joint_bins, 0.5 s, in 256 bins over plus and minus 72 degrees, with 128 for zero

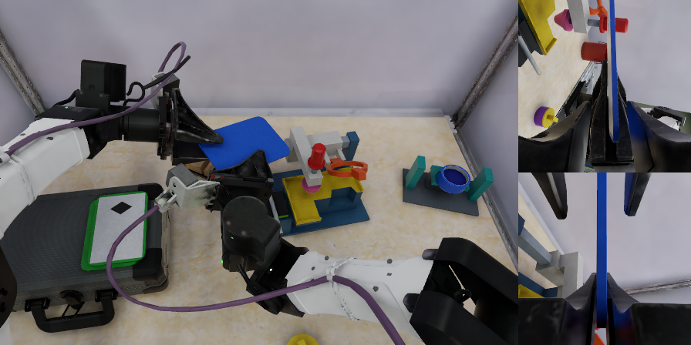R joints 55 110 63 51 50 -78, 406 -2 240, 100 8 2, 1 -28 96, 4. L joints -9 112 93 -20 66 -52, 420 70 257, 16 -95 -26, 2 -26 97, 35. Camera 8 5 719, 61 -2 -79, -1 -100 2

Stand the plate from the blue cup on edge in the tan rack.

128 128 128 128 128 128 0 128 128 129 126 128 129 0
